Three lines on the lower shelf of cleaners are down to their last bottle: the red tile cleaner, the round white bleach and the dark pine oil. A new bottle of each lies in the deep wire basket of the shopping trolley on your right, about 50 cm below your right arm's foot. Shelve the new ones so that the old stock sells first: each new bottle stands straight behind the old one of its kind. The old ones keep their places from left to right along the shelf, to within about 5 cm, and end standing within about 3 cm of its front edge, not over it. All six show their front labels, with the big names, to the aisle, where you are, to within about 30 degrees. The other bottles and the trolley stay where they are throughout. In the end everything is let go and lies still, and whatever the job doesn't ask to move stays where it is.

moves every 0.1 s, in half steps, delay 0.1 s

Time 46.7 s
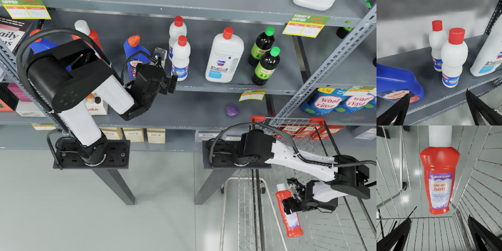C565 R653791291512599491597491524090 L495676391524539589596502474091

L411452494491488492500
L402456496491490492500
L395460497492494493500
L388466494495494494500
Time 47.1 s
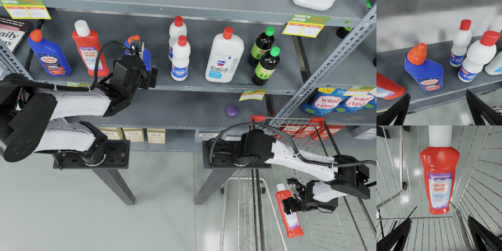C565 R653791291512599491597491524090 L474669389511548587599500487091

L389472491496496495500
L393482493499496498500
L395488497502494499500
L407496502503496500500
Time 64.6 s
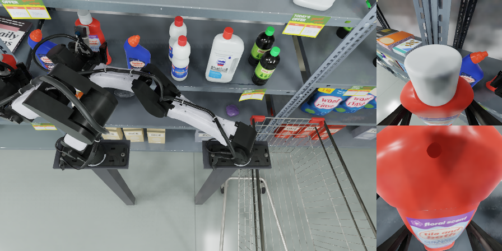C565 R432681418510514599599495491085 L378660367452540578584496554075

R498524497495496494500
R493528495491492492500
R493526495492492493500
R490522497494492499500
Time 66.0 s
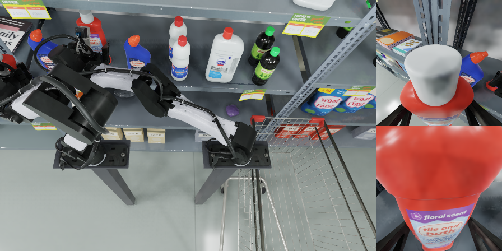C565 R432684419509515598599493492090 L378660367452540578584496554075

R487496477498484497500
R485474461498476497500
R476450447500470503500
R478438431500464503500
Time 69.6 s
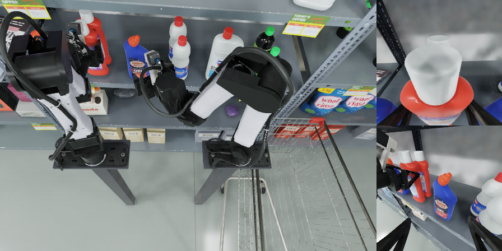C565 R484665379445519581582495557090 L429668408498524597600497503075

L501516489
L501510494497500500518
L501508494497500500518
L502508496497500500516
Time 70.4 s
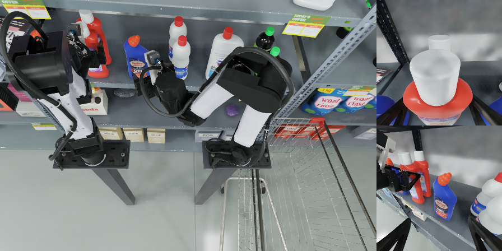C565 R484665379445519581582495557090 L429668407496524597600498504091

L502508496
L500504497
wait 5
L515498493500514500500
L529494485500528503500
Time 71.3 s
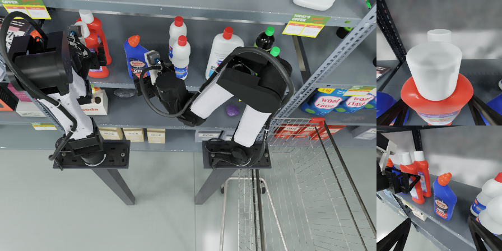C565 R484665379445519581582495557090 L430670407497527596600497504091

L532486467499540506500
L523474451502544506500
L516468439503542508500
L506464434505540506500
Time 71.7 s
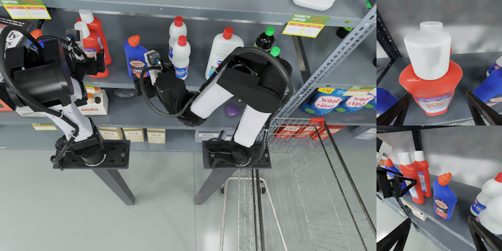C565 R484665379445519581582495557090 L431671400509532594600494492091

L497456436507528505500
L493450439508520507500
L504440451511514507500
L513434462513512510500
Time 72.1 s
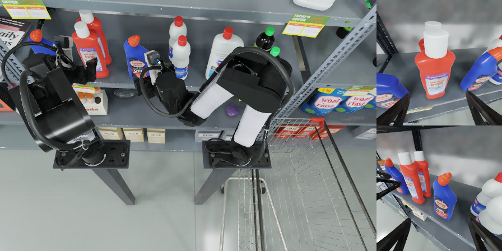C565 R484665379445519581582495557090 L429667389517535592598490485091

L518436478514510512500
L515444490513508510500
L507458499512506508500
L501468504509506508500
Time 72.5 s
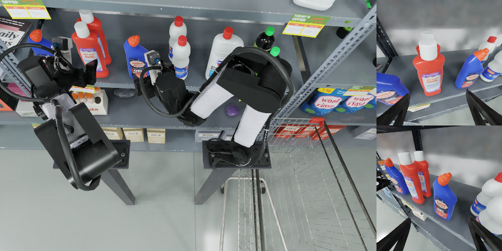C565 R484665379445519581582495557090 L432661384519533592598492483091

L499474506507506505500
L499474506507506505500
L498472507508506507500
L496472508508504507500
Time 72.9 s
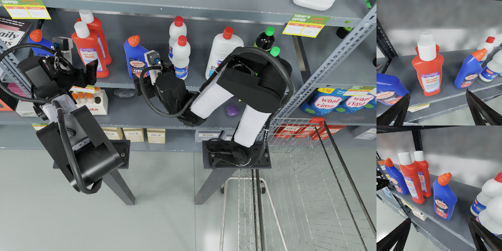C565 R484665379445519581582495557090 L432661384520533592598492482091

L497476505507504505500
L497486502
L498492501
hold
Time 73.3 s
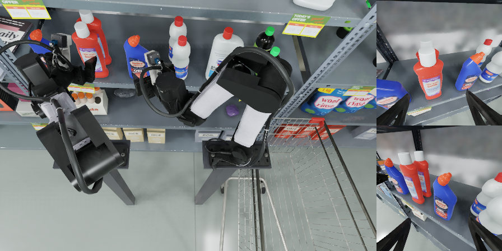C565 R484665379445519581582495557090 L432658384521531593598495480091

hold
hold
hold
hold
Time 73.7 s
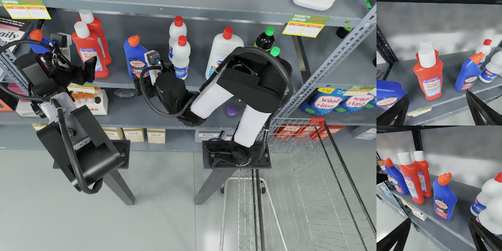C565 R484665379445519581582495557090 L432658385521530593598495479091

hold
hold
hold
hold
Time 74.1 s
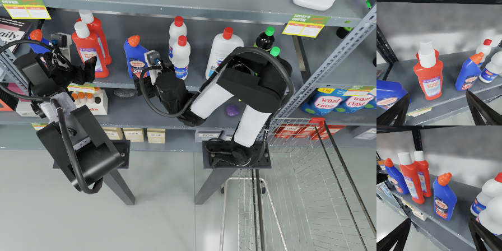C565 R484665379445519581582495557090 L432658385521530593598495479091

hold
hold
hold
hold
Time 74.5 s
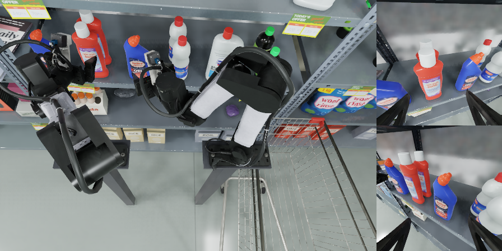C565 R484665379445519581582495557090 L432658385521530593598495479091

done
